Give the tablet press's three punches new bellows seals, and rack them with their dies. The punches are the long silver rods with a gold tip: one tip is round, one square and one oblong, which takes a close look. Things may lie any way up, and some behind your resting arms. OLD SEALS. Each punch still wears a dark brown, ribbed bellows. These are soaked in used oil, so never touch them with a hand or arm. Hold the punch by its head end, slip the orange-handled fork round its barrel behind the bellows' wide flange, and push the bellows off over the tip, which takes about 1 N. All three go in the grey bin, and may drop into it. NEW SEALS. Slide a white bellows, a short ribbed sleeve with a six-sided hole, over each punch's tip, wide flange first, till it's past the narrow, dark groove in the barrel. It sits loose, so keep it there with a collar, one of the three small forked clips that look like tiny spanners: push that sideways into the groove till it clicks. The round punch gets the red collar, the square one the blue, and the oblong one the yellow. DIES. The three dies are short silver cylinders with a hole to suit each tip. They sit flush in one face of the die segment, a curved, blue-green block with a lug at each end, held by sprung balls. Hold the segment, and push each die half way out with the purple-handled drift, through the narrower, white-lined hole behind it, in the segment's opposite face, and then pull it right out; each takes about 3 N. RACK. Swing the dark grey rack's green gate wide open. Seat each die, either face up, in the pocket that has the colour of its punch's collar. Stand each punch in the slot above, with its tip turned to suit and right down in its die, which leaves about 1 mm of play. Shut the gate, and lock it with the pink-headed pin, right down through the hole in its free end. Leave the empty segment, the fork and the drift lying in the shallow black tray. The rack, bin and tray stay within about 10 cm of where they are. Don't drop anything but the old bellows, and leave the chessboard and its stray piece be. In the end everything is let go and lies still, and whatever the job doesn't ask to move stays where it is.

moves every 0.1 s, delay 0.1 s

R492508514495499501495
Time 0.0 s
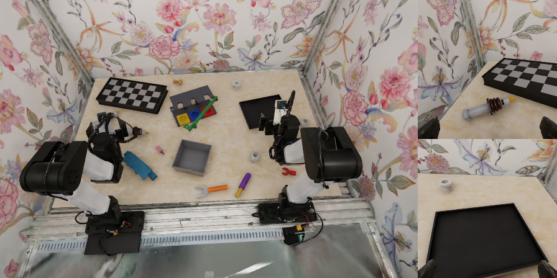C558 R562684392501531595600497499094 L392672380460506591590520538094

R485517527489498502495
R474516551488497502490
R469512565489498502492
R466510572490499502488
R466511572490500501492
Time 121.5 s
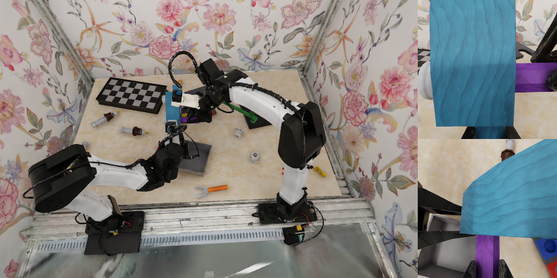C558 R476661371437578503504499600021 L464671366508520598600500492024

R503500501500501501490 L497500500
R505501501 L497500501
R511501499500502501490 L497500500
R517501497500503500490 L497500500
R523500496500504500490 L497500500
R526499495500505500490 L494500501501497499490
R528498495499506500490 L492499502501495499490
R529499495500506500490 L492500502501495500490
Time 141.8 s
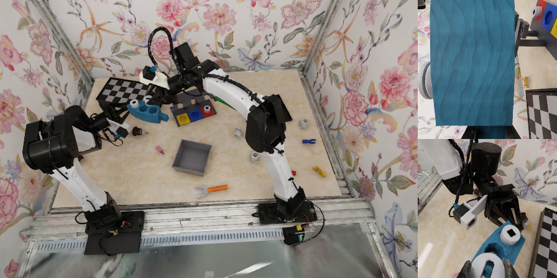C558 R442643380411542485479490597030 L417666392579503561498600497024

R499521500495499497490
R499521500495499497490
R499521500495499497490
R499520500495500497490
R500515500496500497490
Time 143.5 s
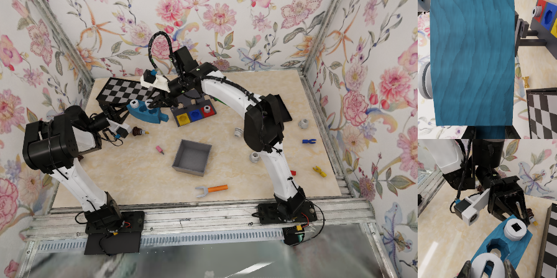C558 R441648380412543482477494597030 L417666392579503561498600498024

R529477529506521500490
R541475529507533499490
R546470523508541499490
R547468514509547504490
R546469514510552508490
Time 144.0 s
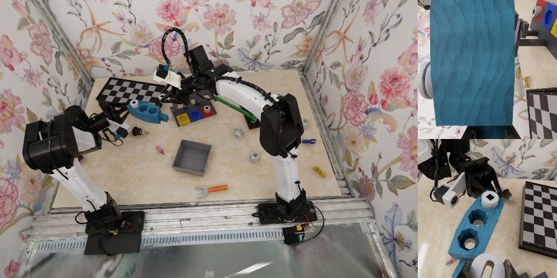C558 R455646385413548508505494600030 L417666392579503561498600498024

R544489514507555512490
R541504517505556515490
R529530524501555516490
R520547532499553516490
R510561533499549514490
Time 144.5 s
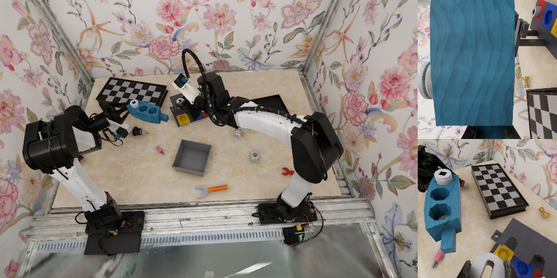C558 R469653384429544555559495580030 L417666392579503561498600498024

R506574531499545512490
R503576528499536507490
R500569526500529504490
R500541534503522505490
R497516541506518506490
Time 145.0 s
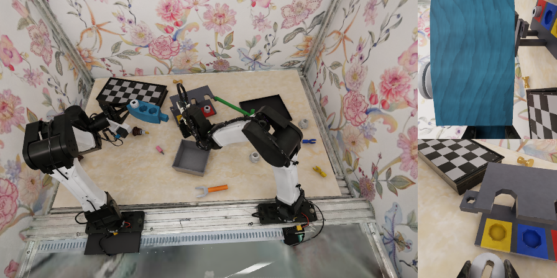C558 R468690391456551574586500551030 L417666392579503561498600498024

R493500543508514507490
R493499541508511506490
R498507533506510503490
R502516525504508500490
R504511515503507500490
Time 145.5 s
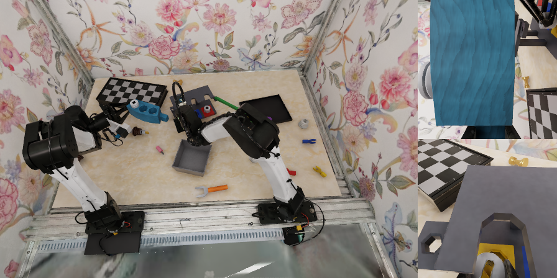C558 R463696404461548579591503542030 L417666392579503561498600498024

R505503510504506500490
R505495507505506501490
R505493507505505501490
R505494507505505501490
R505494507504505501490
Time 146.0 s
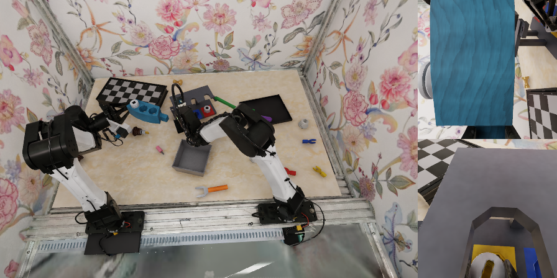C558 R463699405463548579591502541030 L417666392579503561498600498024

R504496506504505501490
R503498504502503501490
R502500502
hold
hold
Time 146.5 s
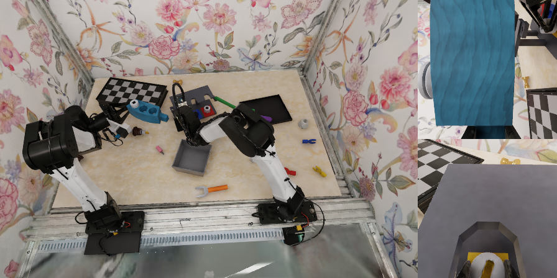C558 R464698407466545583593502538030 L417666392579503561498600498024

R501502499
R500502499
R500502499
R501502499
R500502499
R500502499
R500502499
R500502499
R499504498
R498506497
R498508497499499499490
R497509497
R497505497
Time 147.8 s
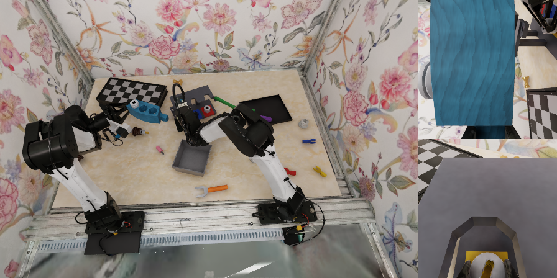C558 R464699407466545582593502537030 L417666392579503561498600498024

R496502497
R497499498
R497498499
R497498499
R497498499
R498498499
R498499499
R498499499
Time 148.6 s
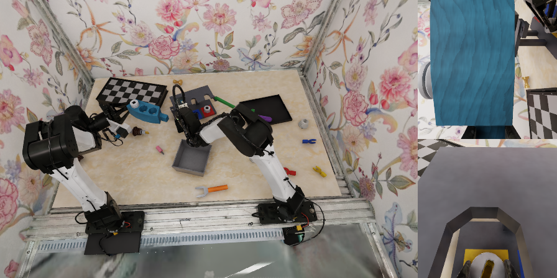C558 R464700407466546582593502537030 L417666392579503561498600498024

R498500499
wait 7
R501503501499500499490
R502506502
R502509502
R503511503499501499490
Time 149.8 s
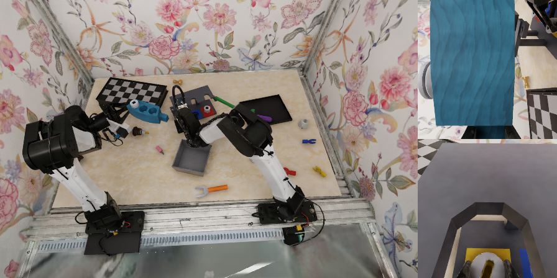C558 R464701407466546582593502537030 L417666392579503561498600498024

R503508503
R503507502
R503507501
R503506501
R502503501
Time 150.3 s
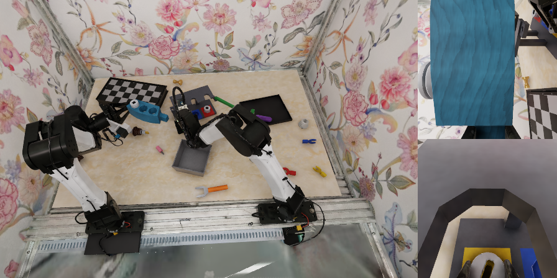C558 R464703407467546582593501537030 L417666392579503561498600498024

R502502501
R502502501
R501502501
R501502500
hold
R501502500
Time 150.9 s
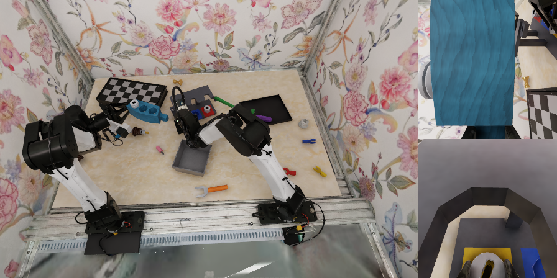C558 R464703407467546582593501537030 L417666392579503561498600498024

hold
R501502500
R501502500
R501502500
R501502500
R501502500499500499514
R501502500499500499513
R501502500499500499512
R501499500
R500487495502500501500
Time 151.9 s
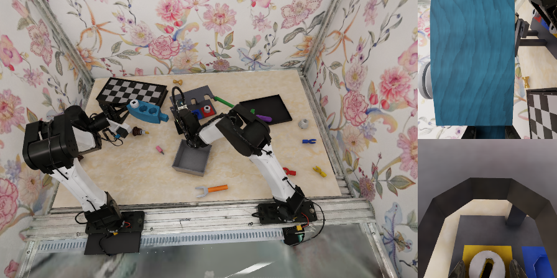C558 R464704407467548581593501537041 L417666392579503561498600498024

R501476490503499502500
R503466481503498503500
R507456475503497503500
R506449463503493503500
R504447453501488502500
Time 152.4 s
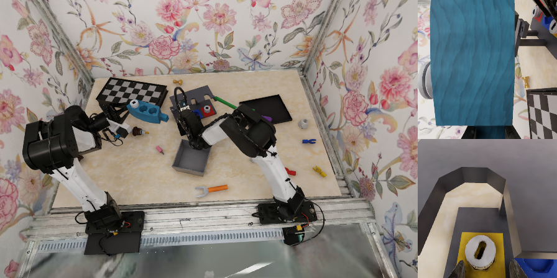C558 R467700403466549581592501538041 L417665392579503561498600498024

R507438451501484502500
R509430455501482502500
R510422457503480503500
R510421456504478503500
R507425455504476502500
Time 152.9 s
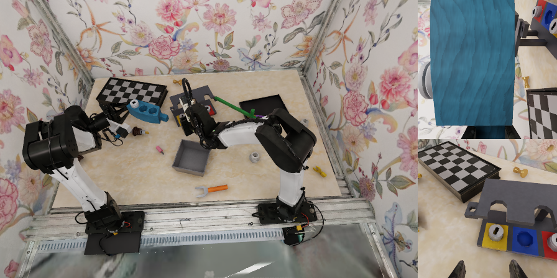C558 R471674387450546574584505554041 L417665392579503561498600498024

R504431456504474500500
R476449470501472497500
R448462484499469495500
R426475499499470495500
R422492503497471494500
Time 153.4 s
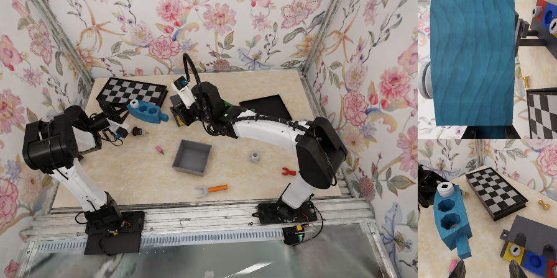C558 R467649379431541560567505574041 L417665392579503561498600498024

R425500505499475495500
R429496508501479498500
R443500506502485500500
R455508503501489500500
R474510496501492499500
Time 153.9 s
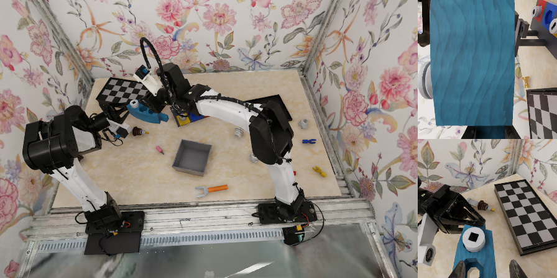C558 R435648387419544539545505589041 L417665392579503561498600498024

R486504493501494499500
R494495492502496500500
R495488493503496502500
R495486494503497502500
R495487494503497502500
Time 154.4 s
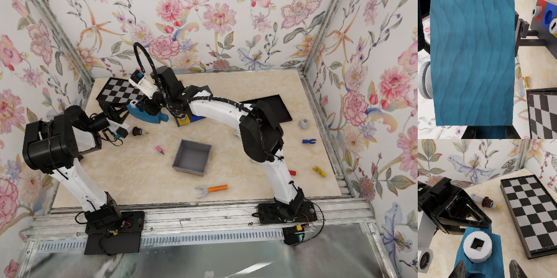C558 R432654387419547535542506591041 L417665392579503561498600498024

R495488494503497502500
R497491495502498501500
R498493497
R500493499
R501494500
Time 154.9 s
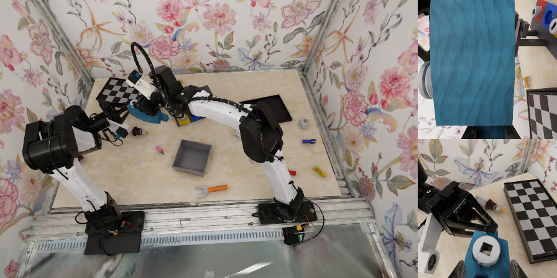C558 R430652386417545533539504592041 L417665392579503561498600498024

R501495500
R501495500
R501495500
R501496500
R501496500
R501496500
R501496500
R501496500
R501496500
R501498500
hold
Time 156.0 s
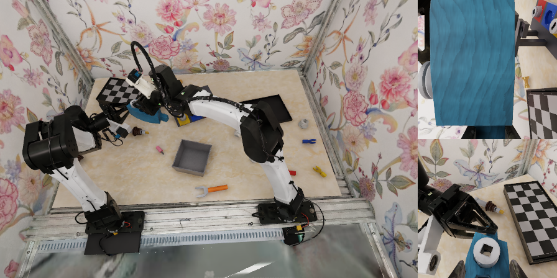C558 R430651386417545534539504592041 L417665392579503561498600498024

hold
R500502501
R500502501
R500502501
R500502501
R500502501
hold
R500502501
R495507503
R489512504
R484518506499499499500
R479529507498498498500
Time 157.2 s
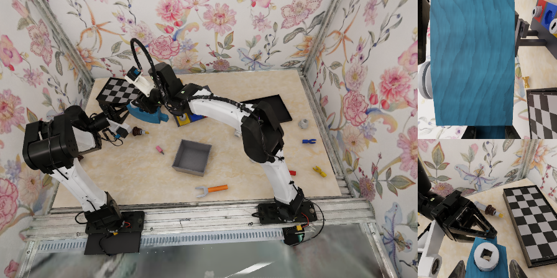C558 R430648386416543534539504592041 L417665392579503561498600498024

R483535505497499496500
R490536503496499495500
R495528500497499496500
R496520501498500498500
R496519501
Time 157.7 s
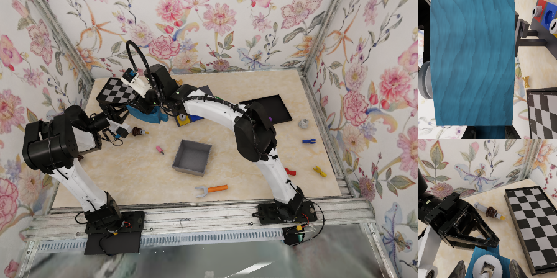C558 R426651387416543533539504592041 L417665392579503561498600498024

R496519501
R496518501
R497517501
R498511500
R500503500
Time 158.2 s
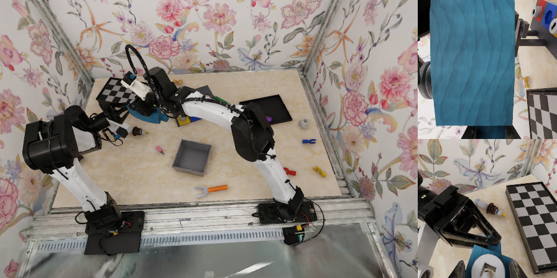C558 R425654387417545533538504592041 L417665392579503561498600498024

hold
hold
hold
hold
hold
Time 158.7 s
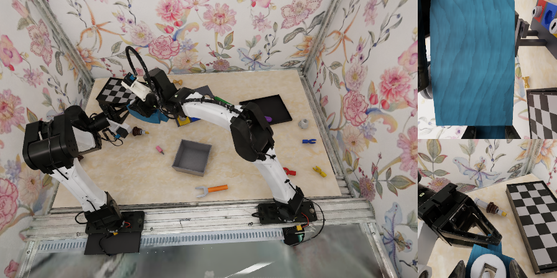C558 R424656387417545532538504592041 L417665392579503561498600498024

R501498500
R501498500
R501501500500500499495
R500503500499500499495
R500503500
R500503500
R500503500499500499463
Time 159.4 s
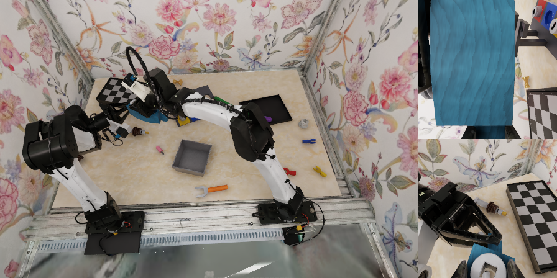C558 R424656387417545532538504592037 L417665392579503561498600498024

R500503500499500499463
R500503500499499499471
R500503500499499499471
R500503500499499499471
R500502500
R500502500
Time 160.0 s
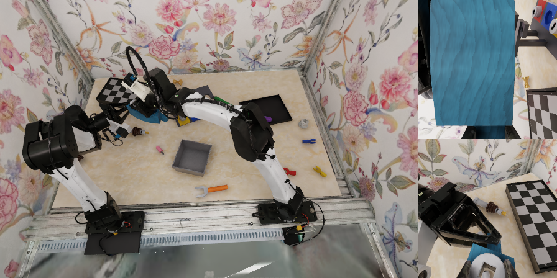C558 R425656387417545533539504592030 L417665392579503561498600498024

R501502500
R500502499
R500502499
R500502498
R500502499
R500502499
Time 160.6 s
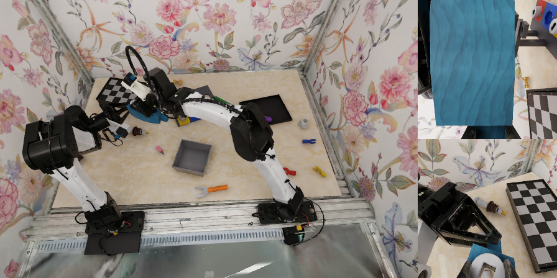C558 R425656387417546532539505592030 L417665392579503561498600498024

R500502499
hold
hold
hold
R500502500
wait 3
R499492501502500502490 L500502500499500499490
R497483501504500505490 L500504500
R497476502506500506490 L500505500498500499490
R497469502507500508490 L500507500
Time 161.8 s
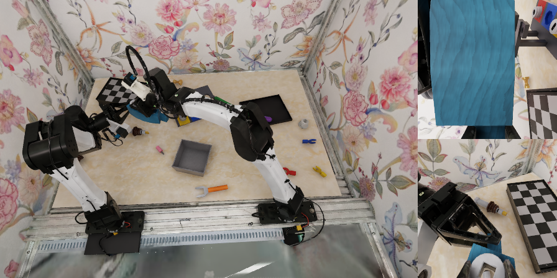C558 R424656387417546532538505592030 L417665392579503561498600498024

R497466502507500508490 L501508500497500499490
R498462502507500509490 L501509500496500499490
R498459502508500510490 L501509499496500499490
R498456502508500510490 L501509499496500499490
R499454502508501510490 L501509499497501499490
R500453502508501510490 L501508499497501499490
R501457501507501508490 L501506499
R502461501505501507490 L501504500498500499490
R503464500505501506490 L501502500499500500490
R503466500504501505490 L500500500500500500490
R503466500504501505490
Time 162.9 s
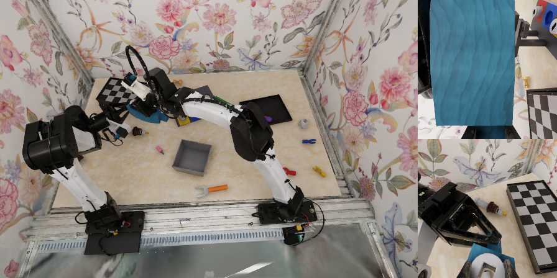C558 R424656387417545532538504592030 L417665392579503561498600497024

R503465500504501505490
R503465500505501505490
R503465500505501505490
R503465501505501506490
R503465501505501506490
R503466500505501505490
R502466500505501505490
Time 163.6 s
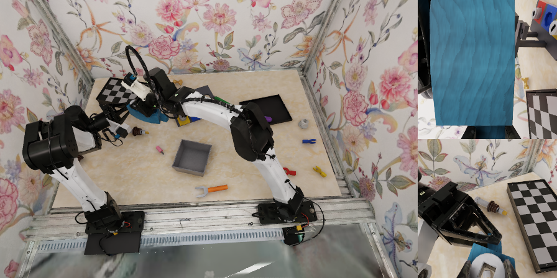C558 R425656387417546531538505592029 L417665392579503561498600497024

R501467501505501506490
R501472502504501505490 L499500501
R500488502502501503490 L499500501
R498508503
R497522503498501497490
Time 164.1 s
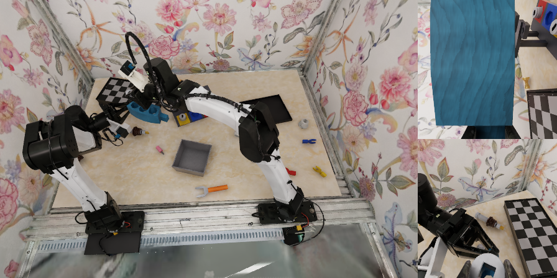C558 R426642386414537534537502593029 L418665392579503561498600498024

R498524503497501496490
R498524503497501497490
R498523503497501497490
R498522502497501497490
R499516501498500498490
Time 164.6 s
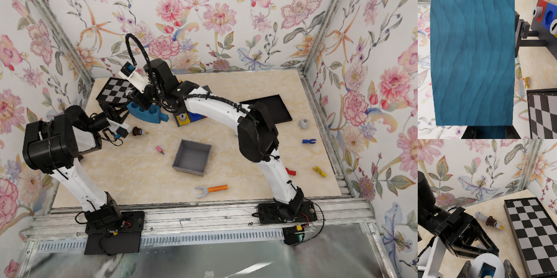C558 R425644387414538534538502593029 L417665392579503561498600498024

R500506501
hold
R499495499
R499495499
R500495500
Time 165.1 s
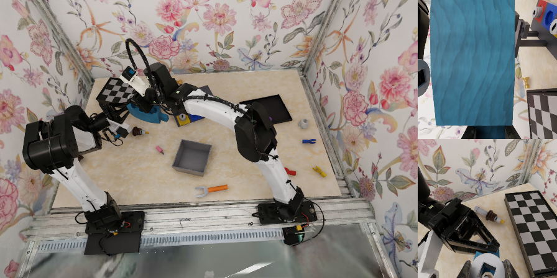C558 R425648387415541534538503592029 L417665392579503561498600498024

R500496500
R500496500
R500496499
R500496500
R500497500
R500497500
R515484500502505502490
R529471501503509504490
R552470499503516505490
R568464501504522507490
